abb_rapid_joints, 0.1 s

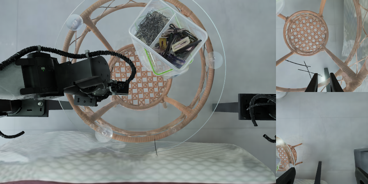R joints -12 76 98 -84 -6 -12, 271 -442 318, 48 0 -88, 1 -100 0, 94. L joints -77 81 42 -32 8 15, 41 115 53, -6 -35 -94, -100 6 4, 19. Camera -9 4 704, 7 2 -100, 1 -100 -2
T_ROB_R: MoveAbsJ [-12.4,76.0,98.3,-84.1,-6.1,-11.6], vmax, fine, tool0;
T_ROB_R: g_MoveTo 94.0;
T_ROB_L: MoveAbsJ [-77.4,80.7,42.2,-32.0,7.7,14.5], vmax, fine, tool0;
T_ROB_L: g_MoveTo 19.3;

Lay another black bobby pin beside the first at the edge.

T_ROB_L: MoveAbsJ [-73.8,76.1,33.6,-22.7,1.3,2.2], vmax, fine, tool0;
T_ROB_L: g_MoveTo 20.3;
